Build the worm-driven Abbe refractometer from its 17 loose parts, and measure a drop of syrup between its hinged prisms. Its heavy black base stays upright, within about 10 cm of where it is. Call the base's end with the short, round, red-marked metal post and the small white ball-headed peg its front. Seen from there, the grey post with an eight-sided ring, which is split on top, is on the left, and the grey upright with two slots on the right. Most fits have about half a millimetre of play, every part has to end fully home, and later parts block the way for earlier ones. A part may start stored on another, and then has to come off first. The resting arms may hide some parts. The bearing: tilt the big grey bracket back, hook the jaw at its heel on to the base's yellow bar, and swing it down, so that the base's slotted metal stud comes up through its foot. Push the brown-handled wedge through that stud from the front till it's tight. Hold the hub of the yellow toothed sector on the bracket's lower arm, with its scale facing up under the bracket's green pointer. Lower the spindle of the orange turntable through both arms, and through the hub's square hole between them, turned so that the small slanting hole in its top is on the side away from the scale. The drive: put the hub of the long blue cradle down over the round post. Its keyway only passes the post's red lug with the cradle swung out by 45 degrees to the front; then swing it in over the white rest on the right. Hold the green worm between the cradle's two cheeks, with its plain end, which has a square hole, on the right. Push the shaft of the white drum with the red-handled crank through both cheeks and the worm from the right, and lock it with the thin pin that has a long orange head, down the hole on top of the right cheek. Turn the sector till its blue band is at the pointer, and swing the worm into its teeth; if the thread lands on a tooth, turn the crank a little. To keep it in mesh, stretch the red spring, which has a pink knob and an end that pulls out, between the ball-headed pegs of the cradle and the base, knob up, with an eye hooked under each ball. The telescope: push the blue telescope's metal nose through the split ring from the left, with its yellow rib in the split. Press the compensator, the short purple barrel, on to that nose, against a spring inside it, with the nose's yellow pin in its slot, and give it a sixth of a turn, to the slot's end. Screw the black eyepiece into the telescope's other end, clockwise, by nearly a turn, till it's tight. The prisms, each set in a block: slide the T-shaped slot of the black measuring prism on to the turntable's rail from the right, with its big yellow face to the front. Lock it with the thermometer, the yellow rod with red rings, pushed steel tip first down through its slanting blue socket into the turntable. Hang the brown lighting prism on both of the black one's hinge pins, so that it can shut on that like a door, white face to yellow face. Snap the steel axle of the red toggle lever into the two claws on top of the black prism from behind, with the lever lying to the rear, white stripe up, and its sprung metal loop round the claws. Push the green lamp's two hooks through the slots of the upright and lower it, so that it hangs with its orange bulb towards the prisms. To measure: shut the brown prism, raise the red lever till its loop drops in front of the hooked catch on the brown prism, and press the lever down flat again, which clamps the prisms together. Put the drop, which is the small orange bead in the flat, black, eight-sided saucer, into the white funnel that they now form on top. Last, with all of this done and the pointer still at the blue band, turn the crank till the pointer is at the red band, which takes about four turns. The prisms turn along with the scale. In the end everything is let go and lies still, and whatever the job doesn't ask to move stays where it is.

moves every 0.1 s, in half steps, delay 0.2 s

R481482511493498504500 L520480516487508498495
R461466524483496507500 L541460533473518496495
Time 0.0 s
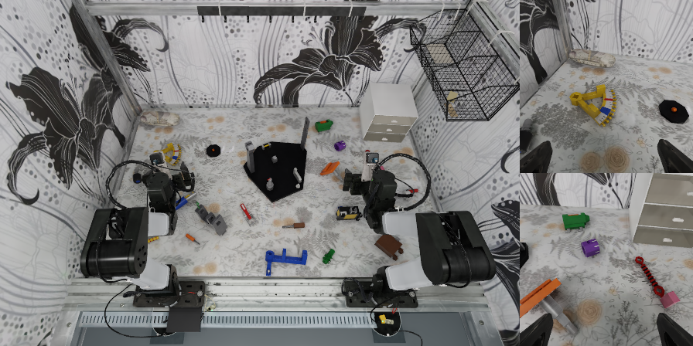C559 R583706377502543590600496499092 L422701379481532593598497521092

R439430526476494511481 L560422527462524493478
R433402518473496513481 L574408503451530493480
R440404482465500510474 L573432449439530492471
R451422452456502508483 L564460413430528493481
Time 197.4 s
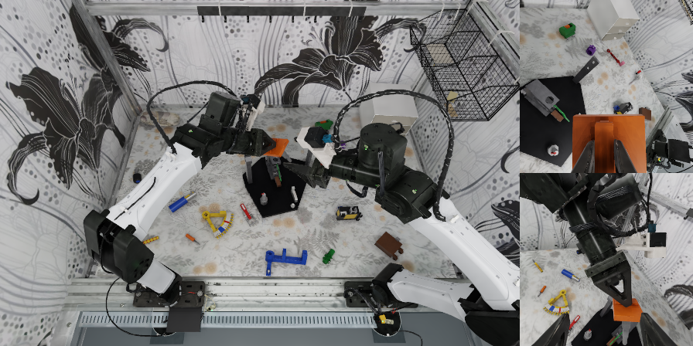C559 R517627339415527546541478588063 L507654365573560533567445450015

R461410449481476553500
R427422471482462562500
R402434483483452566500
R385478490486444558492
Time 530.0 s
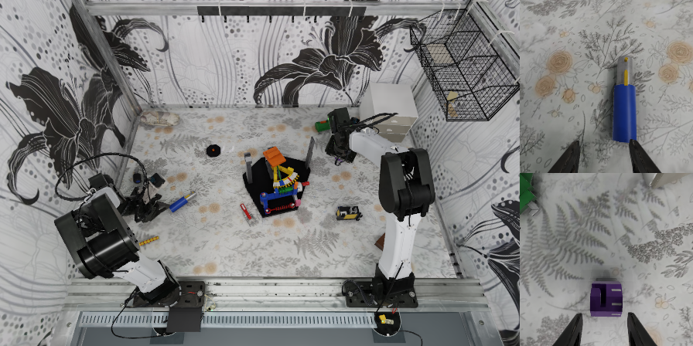C559 R573717401521590538588500452041 L419717352548575545566503425042

L528510501505506488500
L525502500503504489500
L522498499502504487500
L523498497500504487500
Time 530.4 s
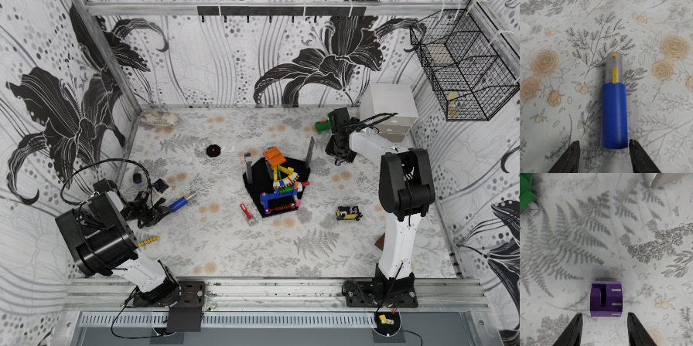C559 R573717401521590538588500452041 L420720352549574546564505423042

L523498497500504487500
L523498497500504487500
L525498496500504487500
L523498497500504487500
L524498494500504487500
L524498494500504487500
L524498494500504487500
L524498494500502487500
L524498494500502487500
L520500496498502488500
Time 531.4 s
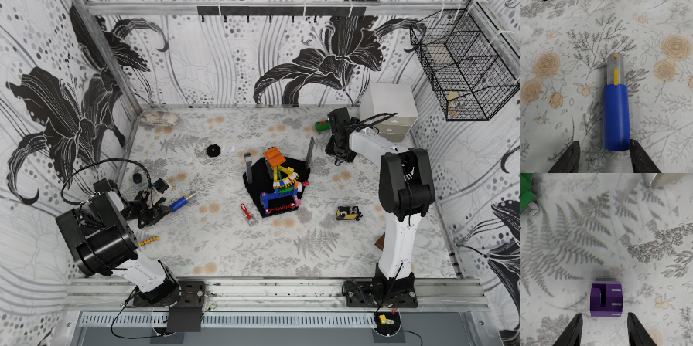C559 R573717401521590538588500452041 L421720352550573546564505423042

L517498498499502489500
L515498499497502490500
L515498499498502492500
L515498499498502492500
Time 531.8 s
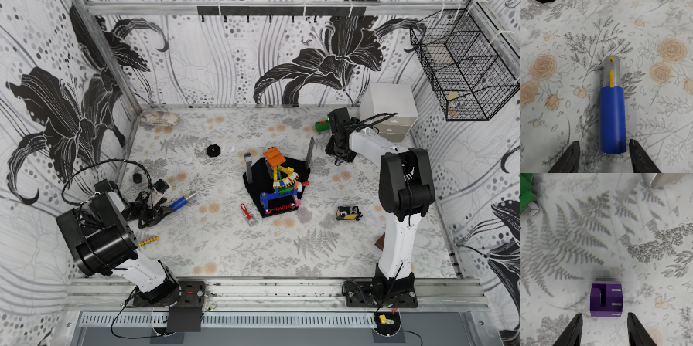C559 R573717401521590538588500452041 L422720351551573546564504423042

L514498497498502492500
L512498498498502492500
L512498498498502492500
L512498498498502492500
L512498498498502492500
L512498498498502492500
L512496498498502492500
L509496500499500494500
L504496500
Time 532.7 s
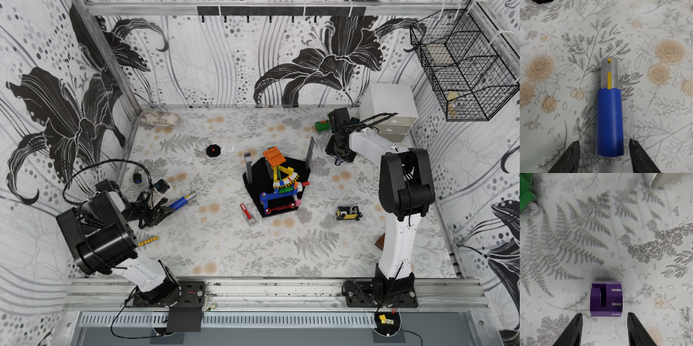C559 R573717401521590538587500452041 L423720351553572545563502422042

L503496501
hold
hold
L508508507
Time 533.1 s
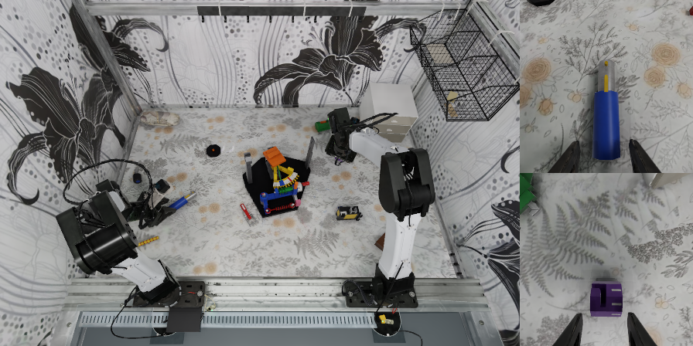C559 R573717401521590538587500452041 L423720351554571545563502422042

L516516512501500497500
L517520514
L514522513
L509518513
L508516514
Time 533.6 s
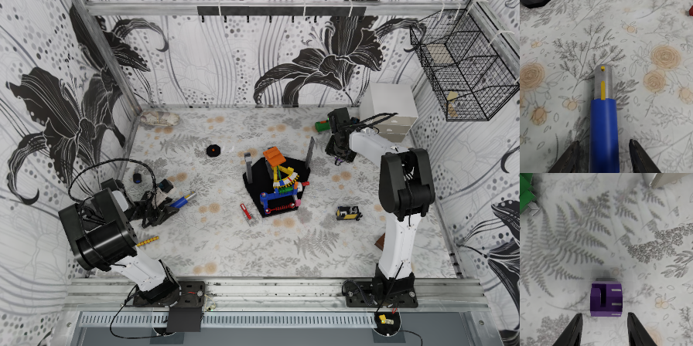C559 R573717401521590538587500452041 L426722353555571544561501421042

L506514511
L507514510
L507516510
L507516508
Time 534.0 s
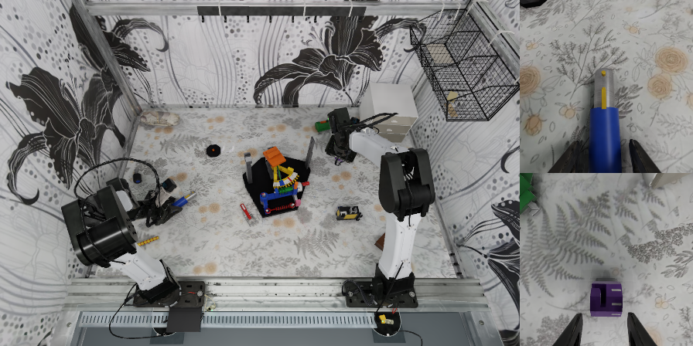C559 R573717401521590538587500452041 L427724354555571545562502421042

L503512505
L497508504
L498504501
L497506499
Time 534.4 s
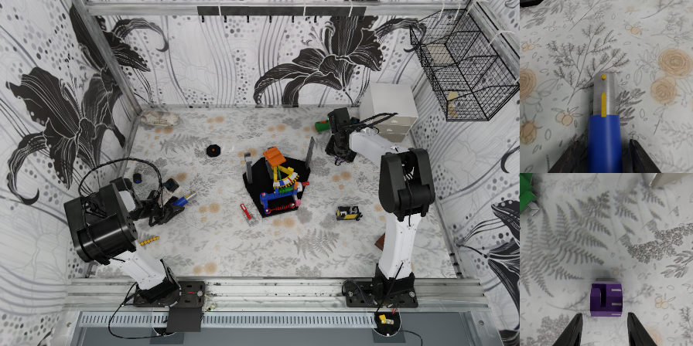C559 R573717401521590538587500452041 L428725355555570545562502421042

L499506498
L499506498
L499506498
L499506498
L499506498
L499504498
hold
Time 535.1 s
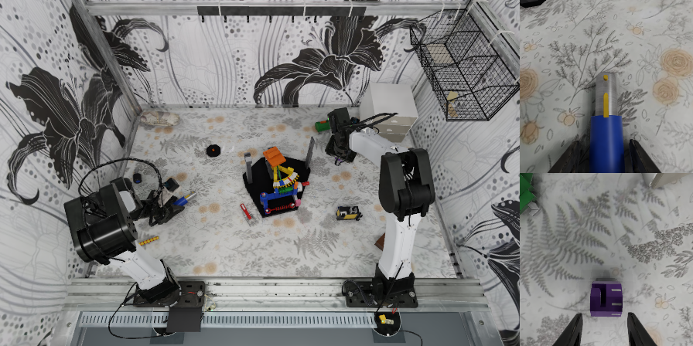C559 R573717401521590538587500452041 L428725355555570545562502422042

L499502498501500502460
L499502498501500502460
L497502499501500502475
L497500499499500503474
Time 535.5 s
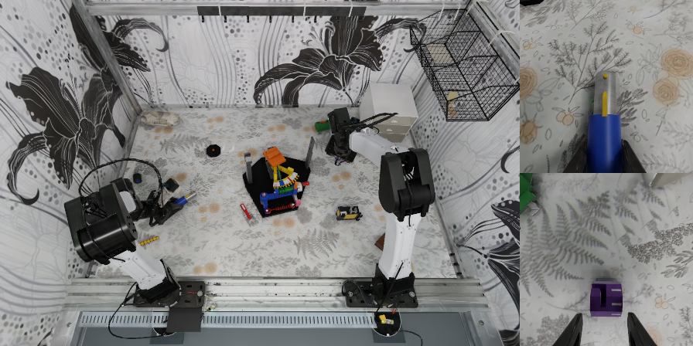C559 R573717401521590538587500452041 L428725355555570545563502422026

L497502499498500501474
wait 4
R504494498491484505500 L497476499
R506488499487468509500 L497452499
R505496497482446517500 L491430500
R505510493480432522500 L484414504505498504490
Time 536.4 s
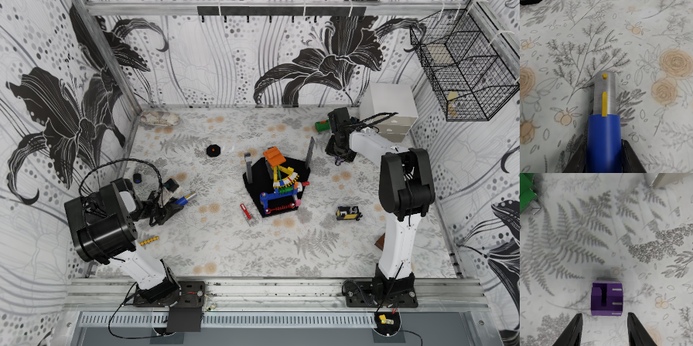C559 R573716401518591538590500456041 L429725354556570544563498422026

R498518488485420526500 L486418499505500504490
R486520487491412530500 L488428491
R482520487501410531500 L496442489
R479522486507408533500 L502448492
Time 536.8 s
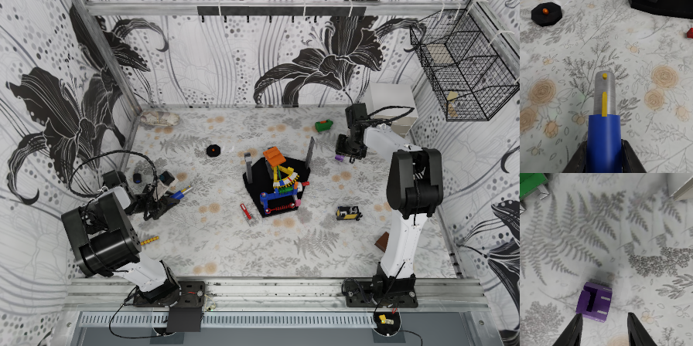C559 R578716401499594534598507483041 L427714355555570545563500422026

R480522484516408534505 L506466499
R479518486524410535505 L508480507505502504490
R481518485533412535505 L503486510505502504490
R481514485539416534500 L500486509505500504490
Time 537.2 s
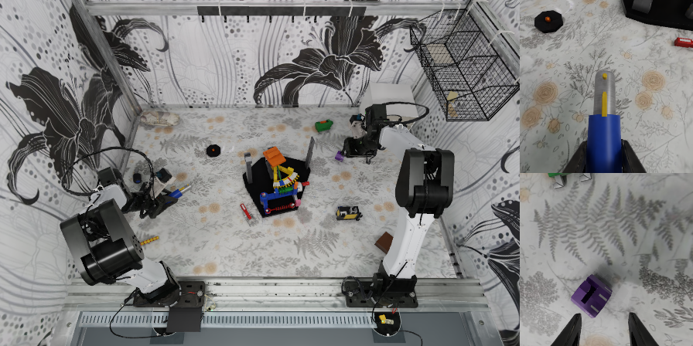C559 R580717401474591533596520522045 L428710354556571544563499422026

R482514484545420532500 L496486509507500505490
R484512484552422533500 L495486507507500505490
R486512483556428531500 L495486507507500505490
R488510482560432531500 L495486507507500505490
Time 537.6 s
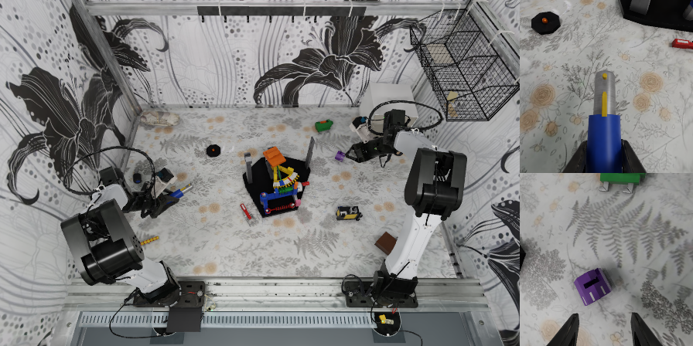C559 R583715400452579538579521557047 L429710354556571543562498422026

R486512483561440528500 L495486507507500505490
R484512484558448528500 L495486507507500505490
R473520488545460524500 L496486509507500505490
R464526492531470520500 L495488507506500506490
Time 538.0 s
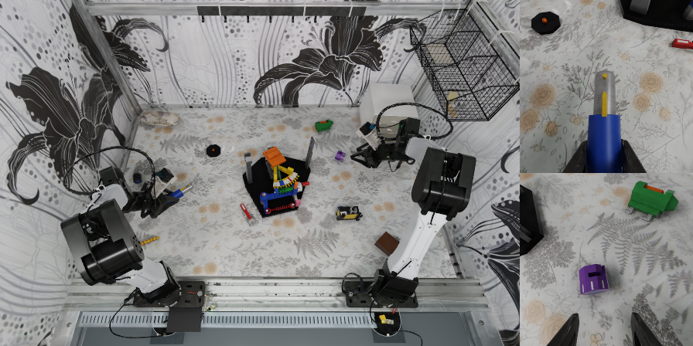C559 R586715400435563542560508580047 L429710354556571543562498422026

R466524491518480517500 L495490507505500504490
R468522488509484516500 L497494506
R471520484501488515500 L497494506
R473522483499490514500 L497494506
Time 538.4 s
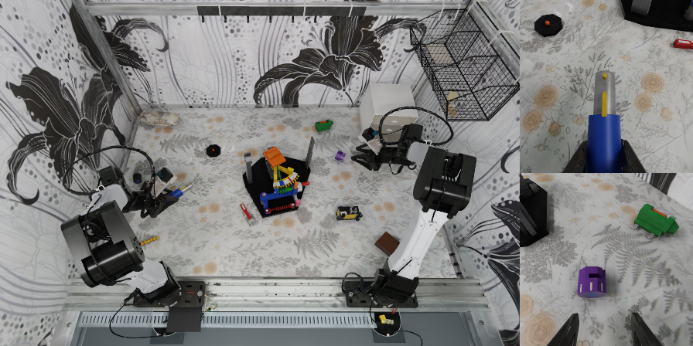C559 R585715401430555545552497585047 L429709354555571544562500422026

R474524482496492514500 L497494506
R474524482494492515500 L497494506
R473524480494492515500 L498494505
R473524480494492515500 L497494504
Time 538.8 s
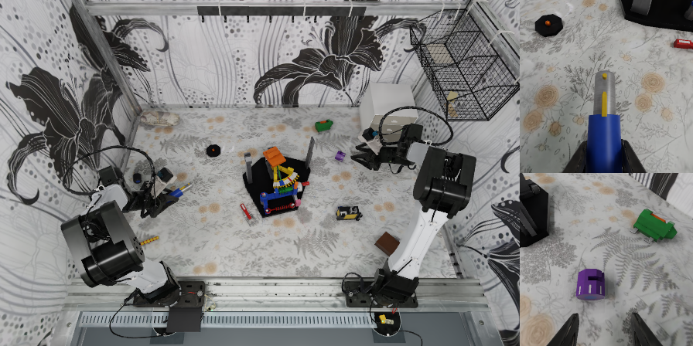C559 R585715401429554545552496585047 L428709355555571544562500422026

R473524480494492515500 L497494504
R473526480494492515500 L497494504
R472526479494492515500 L497494504
R476522481493492513500 L497494504
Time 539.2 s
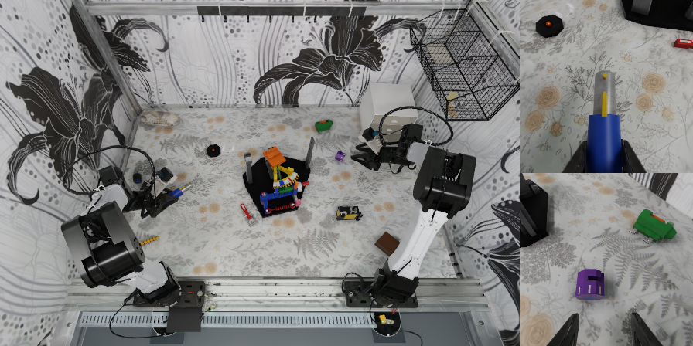C559 R585715401429554545551496586047 L428709355555571545562501422026

R481516485495494512500 L497494504
R483512486497494511500 L499496503
R483512486496494509500 L498496501
R484512488496494509500
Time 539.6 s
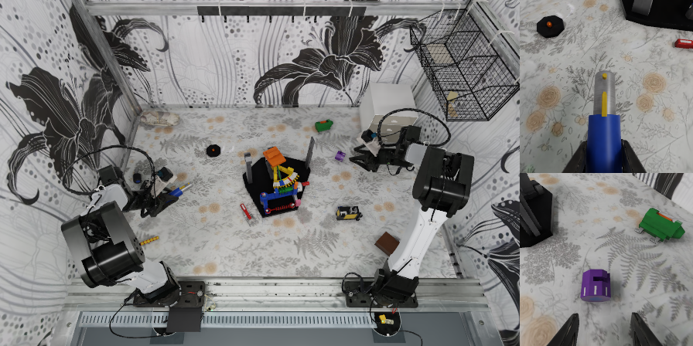C559 R584717400428553544551498586047 L428708355555571545562502422026

R484512488496494509500
R484514488494496510500
R484514488494496510500
R484512488494496510500
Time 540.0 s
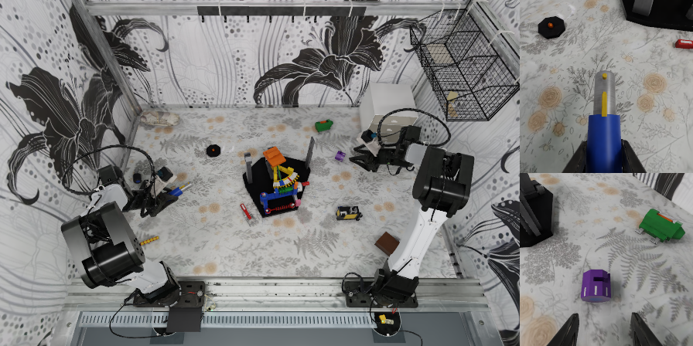C559 R584717400428553544550497586047 L428708355554571545562502422026

R484512488494496510500
R484512488494496510500
R484512488494496510500
R484514488494496510500
R484514488494496510500
R486512487496496509500
R487508489495496507500
R488508491497496506500
R488508491495496507500
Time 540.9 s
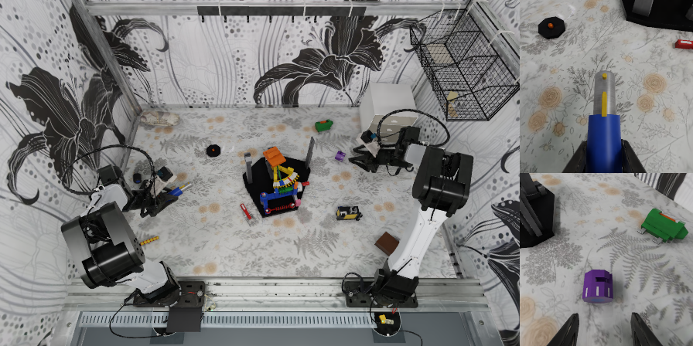C559 R583717400427552543550498587047 L428708355555571545562502422026

R490508490495496507500
R490508490495496507500
R491508491497496506500
R489506492497498506500
R489506492497498506500
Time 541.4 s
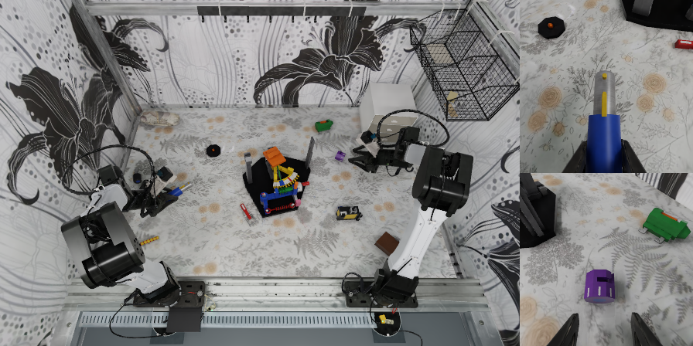C559 R583717400426552543550499587047 L428708355555571545562502422026

R492506493497498506500
R492506493498498505500
R492506493498498505500
R492506493498498505500
R491506491497498506500
R491506491497498506500
R491506491497498506500
R492506493497498506500
R492508493496498505500
R492508493
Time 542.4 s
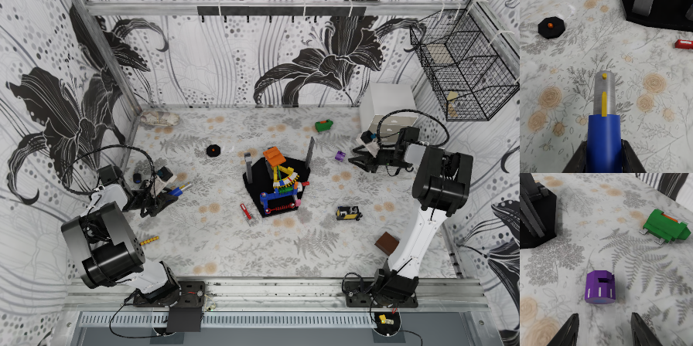C559 R583717400426552543549499587047 L428708355555571545562502422026

R492508493
R493508492
R493508492
R493508492
R494506494
R494506494
R494506494
R494504494
R494504494
R494504494
R495504496
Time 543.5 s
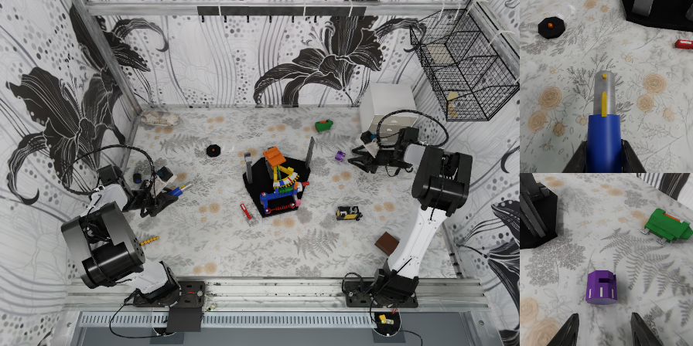C559 R582718399425552542549500587047 L428708355555571545562502422026

R495504496
R495504496
R495502496
R497502495
R497502495
R497502495
R497502495
R497502495
R497502495
R498502496
R498504496
R499504498
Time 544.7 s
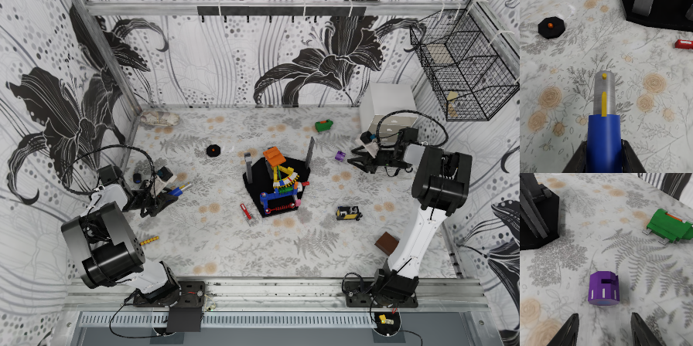C559 R582718399425551541549501587047 L428708355555571545562502422026

R499504498
R499504498
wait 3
R489508504
R480514509
R475516513
R480514518
R489510517
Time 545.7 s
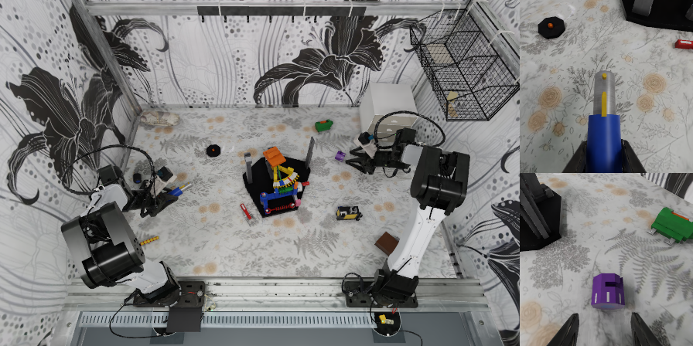C559 R579720399424551539547503588047 L428708355555571545562502422026

R494506519
R495506516
R495508516
R493510517
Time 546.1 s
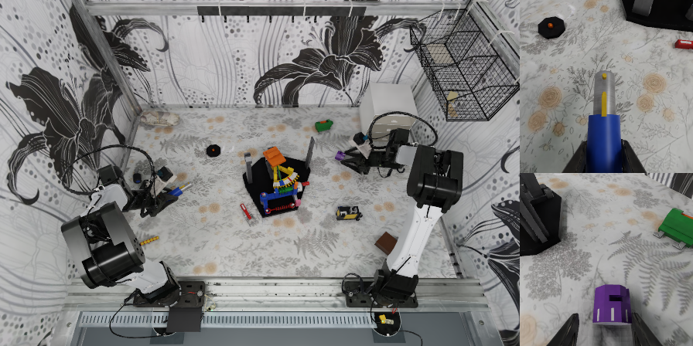C559 R576721400423550539547503588047 L428708355555571545562502422026

R497510515
R500506513504502495500
R504504511504502495500
R507502512504504495500
